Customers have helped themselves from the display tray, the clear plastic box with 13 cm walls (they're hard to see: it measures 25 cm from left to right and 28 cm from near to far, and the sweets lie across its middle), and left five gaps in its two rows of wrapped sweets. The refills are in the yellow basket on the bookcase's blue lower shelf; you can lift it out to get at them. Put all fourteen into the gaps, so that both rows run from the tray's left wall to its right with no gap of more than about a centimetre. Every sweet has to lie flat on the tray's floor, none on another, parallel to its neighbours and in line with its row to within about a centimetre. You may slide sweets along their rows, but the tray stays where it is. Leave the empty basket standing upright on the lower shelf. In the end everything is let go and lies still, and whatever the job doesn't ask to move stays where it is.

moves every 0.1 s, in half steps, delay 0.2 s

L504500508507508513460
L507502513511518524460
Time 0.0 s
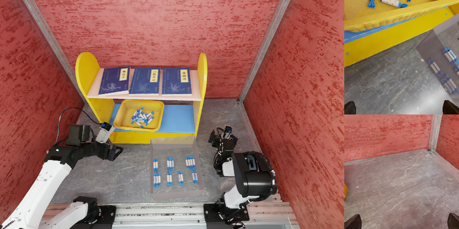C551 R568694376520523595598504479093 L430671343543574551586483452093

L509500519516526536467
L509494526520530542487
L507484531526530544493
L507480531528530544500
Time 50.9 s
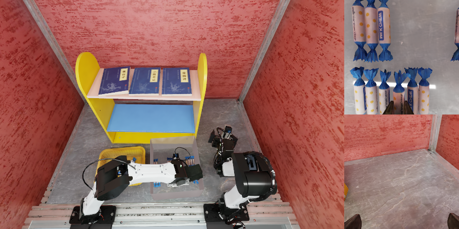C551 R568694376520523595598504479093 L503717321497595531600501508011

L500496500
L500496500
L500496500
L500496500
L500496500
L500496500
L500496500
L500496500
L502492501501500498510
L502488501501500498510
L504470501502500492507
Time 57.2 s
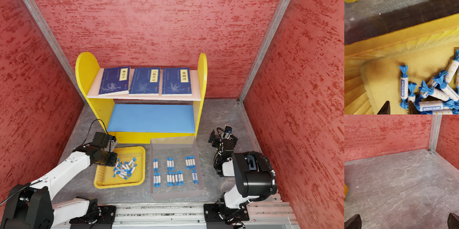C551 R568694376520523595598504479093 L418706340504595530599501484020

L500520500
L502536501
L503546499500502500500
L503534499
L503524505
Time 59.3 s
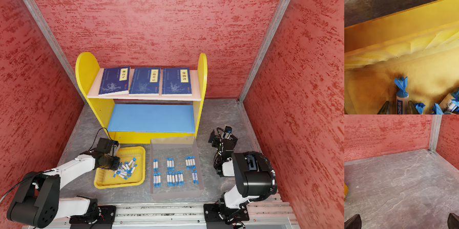C551 R568694376520523595598504479093 L418719340505595531599501484020

hold
L501500498500500500488
L500500500500500500488
L500500500500500500493
hold
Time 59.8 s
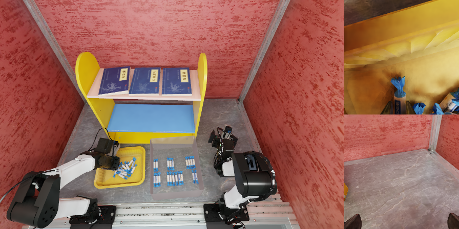C551 R568694376520523595598504479093 L418719340505595531599501484013

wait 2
L500498500500500500505
L499496502
L501478504511500497500
L501460504522500496500
L513430500518494497500
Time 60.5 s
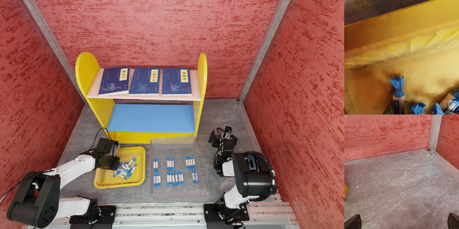C551 R568694376520523595598504479093 L418719340505595531599501484011

L526408496509486499500
L548402486496478501500
L560400477491470501500
L562404463487464502500
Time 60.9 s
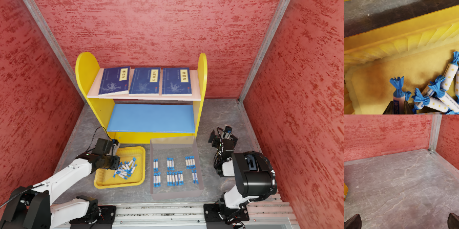C551 R568694376520523595598504479093 L422709340507592538599499483011

L556410455484460505500
L552414455483456507500
L550416455482456509500
L519446466487462508500
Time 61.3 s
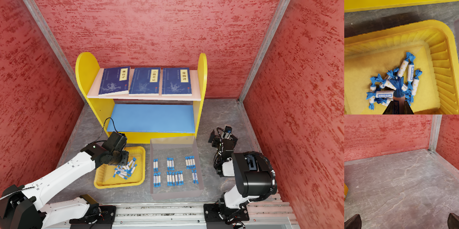C551 R568694376520523595598504479093 L437693337506593535599497490011

L490470478491470508500
L467492485495478509500
L471494491497486510500
L479492500500490506500
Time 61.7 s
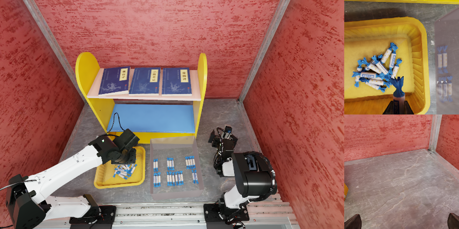C551 R568694376520523595598504479093 L445685333502595530600497502011

L483492501502492507500
L489490503503494505500
L492490504
L499492504
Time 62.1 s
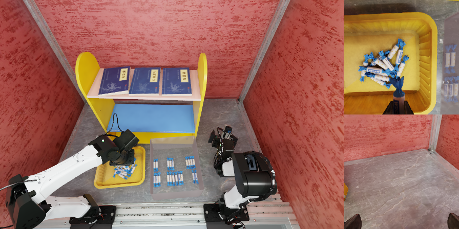C551 R568694376520523595598504479093 L443686332498596529600500507011

hold
hold
hold
hold
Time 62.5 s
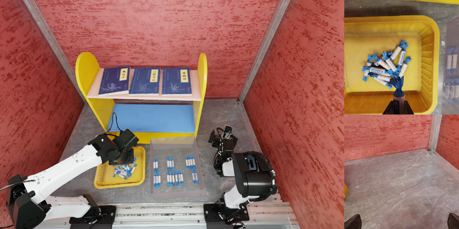C551 R568694376520523595598504479093 L442684332496595530600501508011

L527488494499500502500
L552474487500500506500
L573464481500500508500
L577478474498498512500
L570492471498494514500
L566504468497492518500
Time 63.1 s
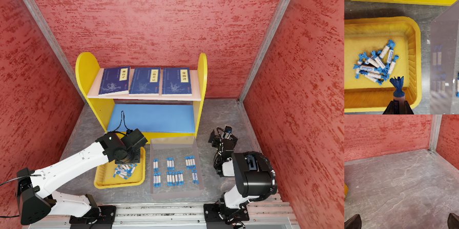C551 R568694376520523595598504479093 L452679331496595531600502505011

L539506476498492514500
L540506479500492513500
L545506476500492515500
L565506474499494516500
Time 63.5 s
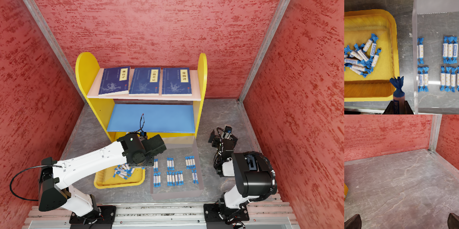C551 R568694376520523595598504479093 L465679327491595530600507505011

L547512477498496514500
L534528477497496516500
L532538477498496520500
L548546475500496521500
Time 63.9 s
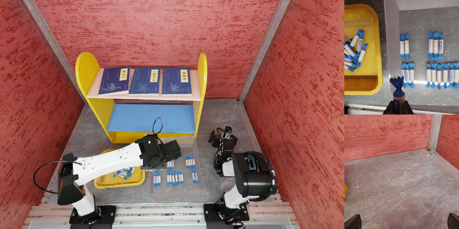C551 R568694376520523595598504479093 L476679324488594531599511506011

L543568476499498523500
L521582479497496522500
L506588487500496521500
L502592494501496517500
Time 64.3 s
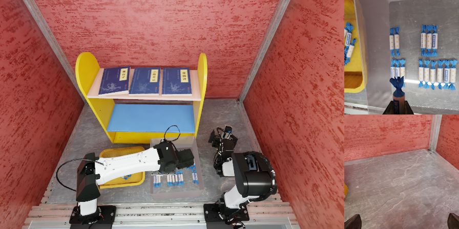C551 R568694376520523595598504479093 L485687321480593530598519507011

L495600496501498517500
L492598493499500516500
L492580493500500513500
L494568494499502510500
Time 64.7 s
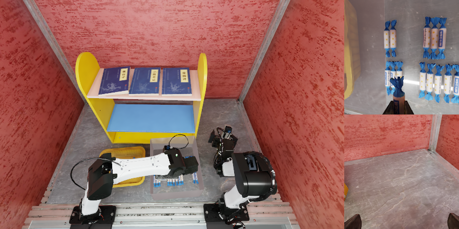C551 R568694376520523595598504479093 L486699321473592530596525509011

L492556493500502508500
L489554495500502508500
L486552491499502510500
L484546491499502510500
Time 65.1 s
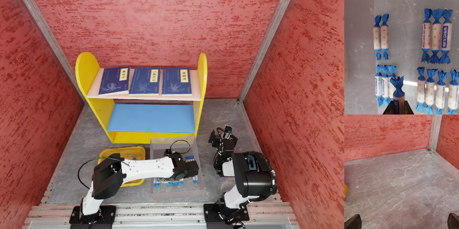C551 R568694376520523595598504479093 L486708322472591530596527510011

L484542491499502510500
L482540490499502510500
L482538490499502510500
L480540490499500510500
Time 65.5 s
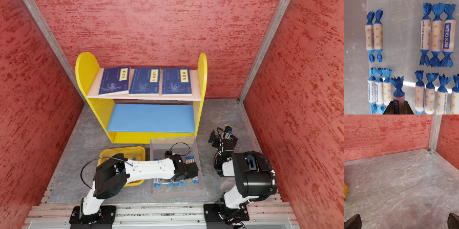C551 R568694376520523595598504479093 L487712322472591530596526510011

L480534490498502512500
L480528490498502512500
L480524490498502512500
L480520490499502510500
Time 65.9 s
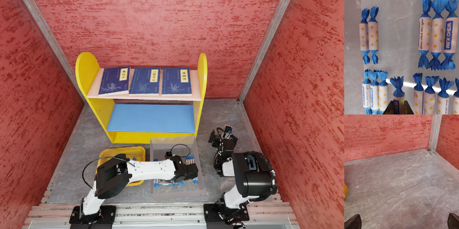C551 R568694376520523595598504479093 L487714322472591530596526510011

L480520490499502510500
L478520489496502511500
L482516490497500510500
L487510494498500508500
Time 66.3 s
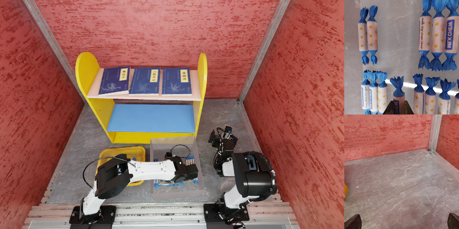C551 R568694376520523595598504479093 L486715322471591530596527509011

L491504495
L493500496
L492500498
L492500498
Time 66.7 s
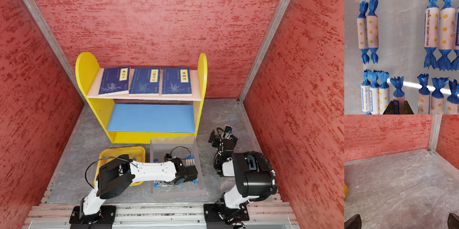C551 R568694376520523595598504479093 L485717321469590530595530509011

L494498498
hold
hold
hold
hold
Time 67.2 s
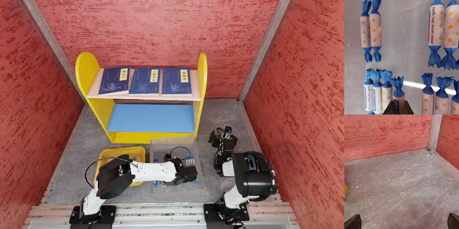C551 R568694376520523595598504479093 L484717320468590529595531509011

hold
L504496501501500498514
L504494501501500496510
L506476502503500490506
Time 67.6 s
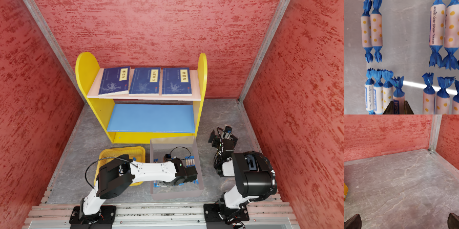C551 R568694376520523595598504479093 L484717320467590529594532509013

L506458502504500487500
L505416504503500482500
L509376505503500478500
L506342508500500475500
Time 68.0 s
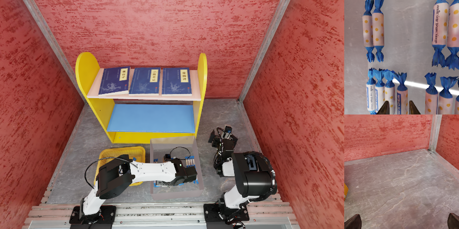C551 R568694376520523595598504479093 L484716320467590529595531509021

L505328510498502474500
L471342518496506472500
L437362527494510471500
L415408530494514473500
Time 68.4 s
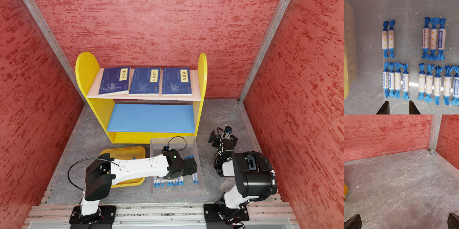C551 R568694376520523595598504479093 L485696322478592532597520510021

L416444533496518472500
L429474532496522472500
L471488525498520472500
L482492530503520470500
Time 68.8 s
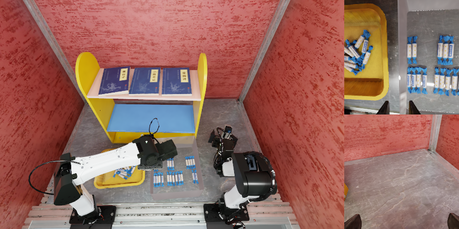C551 R568694376520523595598504479093 L469682327487594530599511508021

L479500535505522464500
L461506538506522462500
L480492538509518465500
L494496538511524459500
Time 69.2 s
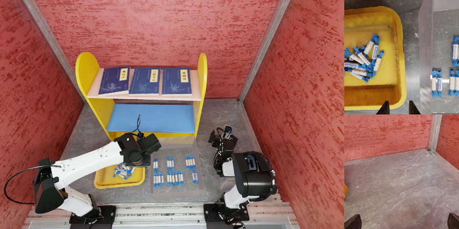C551 R568694376520523595598504479093 L458685330494596527600505504021

L496508541509528457500
L476522543508528454500
L478524543510530453500
L494522546514534450500
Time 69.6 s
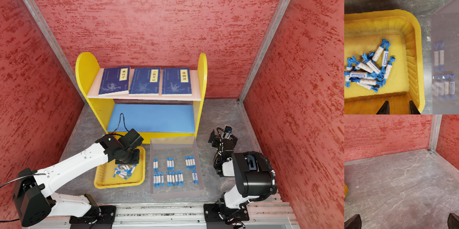C551 R568694376520523595598504479093 L447690333505597524600494501021

L502520547517536451500
L513508546520532456500
L522502543523530461500
L529498542525526468500
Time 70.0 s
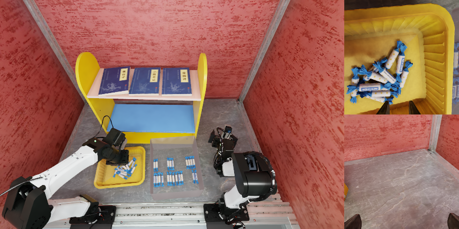C551 R568694376520523595598504479093 L437700335520596518598480497021

L525502539523522472500
L522502536522518477500
L520500536521514479500
L520494538521512481500
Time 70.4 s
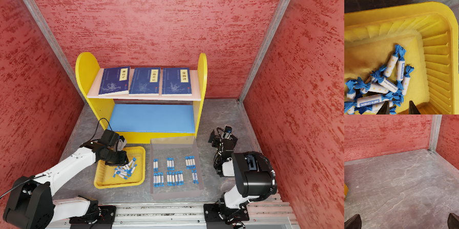C551 R568694376520523595598504479093 L436704337531593518595471490021

L518492537521512481500
L516494536521512481500
L516494534518510483500
L517492533518510483500
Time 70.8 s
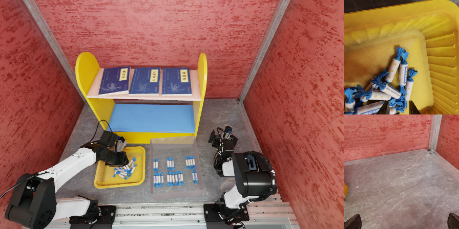C551 R568694376520523595598504479093 L436707337534592517594468488021

L520486531519510485500
L520480531519508485500
L520478529519508487500
L520478529519508487500
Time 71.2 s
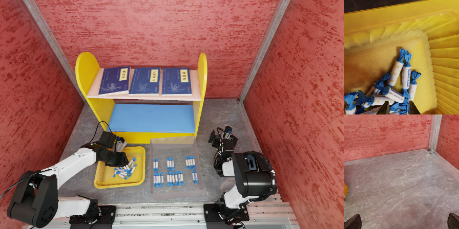C551 R568694376520523595598504479093 L435709338536592517593466487021

L520478529519508487500
L516480528516506488500
L512484523513504492500
L508488515510502495500
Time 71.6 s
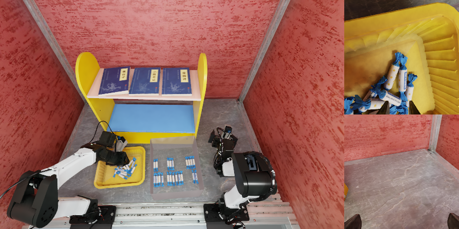C551 R568694376520523595598504479093 L437708339539590519592464484021

L503492509507500498500
L501494504
hold
hold
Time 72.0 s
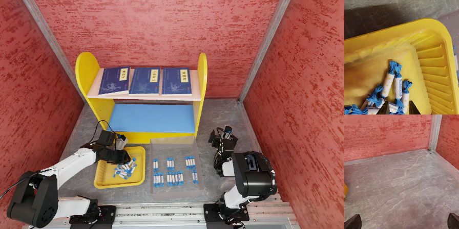C551 R568694376520523595598504479093 L438707341542588523590462481021

L499502497
L499502497
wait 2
L508520496
L514534494
L518542495500496500500
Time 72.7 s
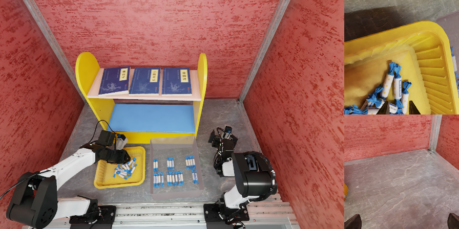C551 R568694376520523595598504479093 L438706342542588523590462480021

L513530504
L511526512
L510522514
L510526509
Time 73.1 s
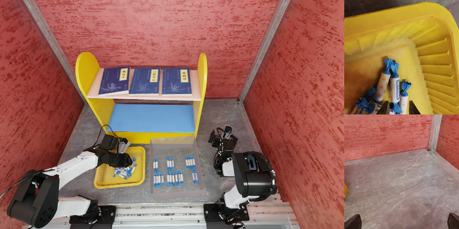C551 R568694376520523595598504479093 L440711339543588523590461481021

L505524506
L504522508
L505520506
L507524504
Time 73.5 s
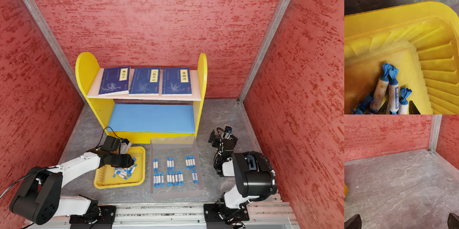C551 R568694376520523595598504479093 L442714340543587524590461481021

L505526504
L505520506
L503514505
L501510504
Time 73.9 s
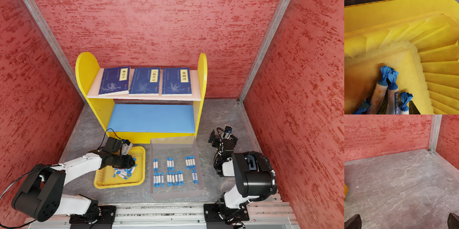C551 R568694376520523595598504479093 L443716340543587524590461481021

L499510504
L497510501
L497510501
L497508501
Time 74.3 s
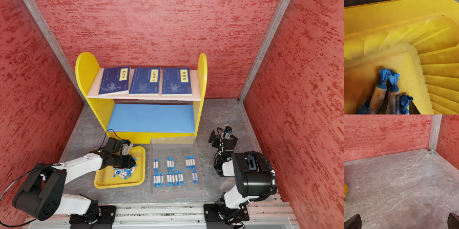C551 R568694376520523595598504479093 L443717340543587524590461481021

L499506502
hold
hold
hold
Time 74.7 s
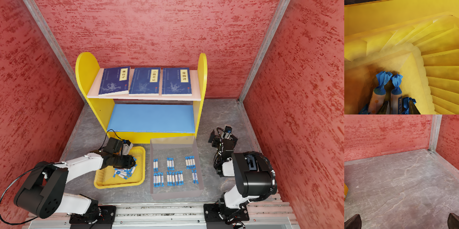C551 R568694376520523595598504479093 L443718340542587524590462482021

hold
L500498500500500500487
L500498500500500500487
L500498500500500500493
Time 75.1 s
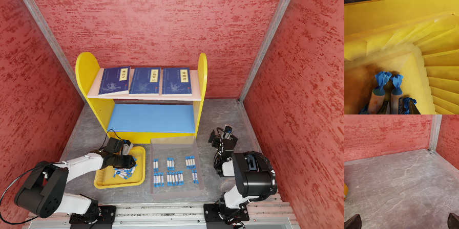C551 R568694376520523595598504479093 L443718340542588524591462482018

hold
hold
hold
L502496501503502499500
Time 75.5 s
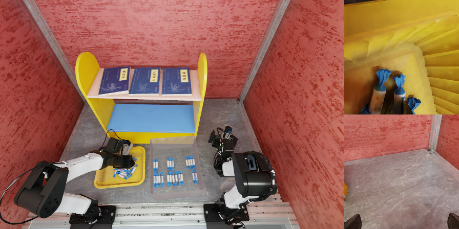C551 R568694376520523595598504479093 L443718340542588524591462482010

L501492503
L503476503509500497500
L503458505517500493500
L504430499515492507500
L505418491506484521500
L509414478496476532500
L505410476492468539500
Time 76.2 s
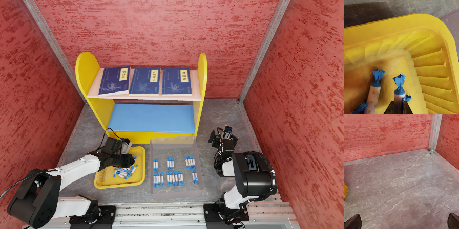C551 R568694376520523595598504479093 L444711341541586530591463480010

L496418465489462543500
L488424458488458546500
L482428457486454550500
L480432458486454552500
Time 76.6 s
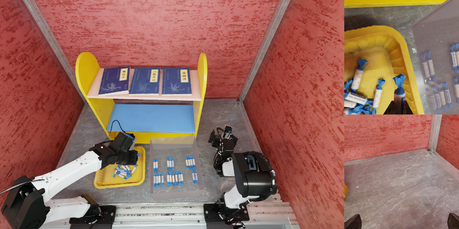C551 R568694376520523595598504479093 L452695338527591533596476486010

L468458469489462541500
L456482480493472529500
L450500485495480522500
L463502492497488516500
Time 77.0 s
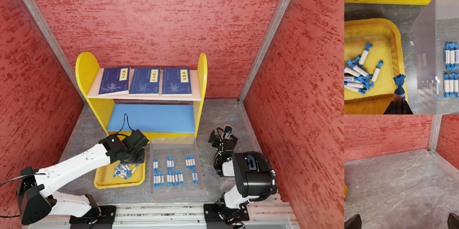C551 R568694376520523595598504479093 L456685333507595531600493501010

L475498499501492511500
L481498500501494509500
L487498502500496506500
L493498502
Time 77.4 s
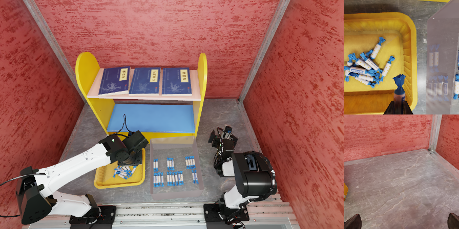C551 R568694376520523595598504479093 L452685332499595530600499507010

L497498503
hold
hold
hold
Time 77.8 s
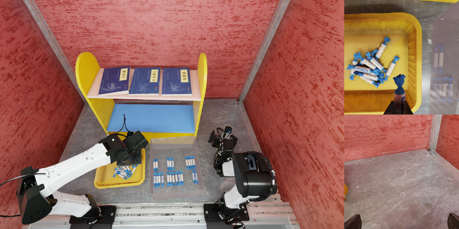C551 R568694376520523595598504479093 L450685332497595530600501508010

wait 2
L528486492
L553474485
L574462477
L557472478
